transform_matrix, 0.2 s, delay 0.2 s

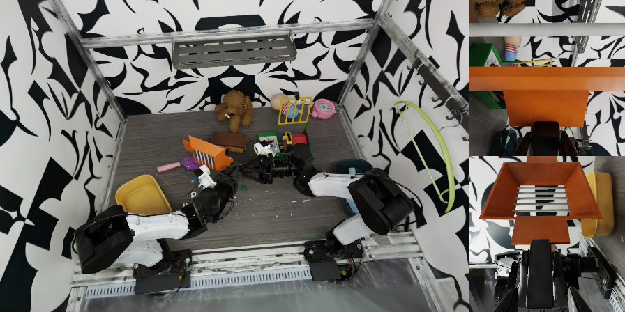R 229 -7 233, 0 100 -1, -1 -1 -100, 41. L 242 28 235, 87 -50 -1, 1 0 100, 20. Camera -181 50 940, 56 -3 -83, -8 -100 -2
right matrix: 1.000 -0.012 0.002 0.229 -0.002 -0.007 1.000 -0.007 -0.012 -1.000 -0.008 0.233; gripper: 0.041
left matrix: 0.496 0.006 0.868 0.242 0.868 -0.004 -0.496 0.028 0.001 1.000 -0.008 0.235; gripper: 0.020

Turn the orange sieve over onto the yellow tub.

right matrix: 1.000 -0.001 0.016 0.238 -0.016 -0.002 1.000 -0.003 -0.001 -1.000 -0.002 0.236
left matrix: 0.496 0.006 0.869 0.242 0.869 -0.004 -0.496 0.028 0.001 1.000 -0.008 0.235; gripper: 0.000
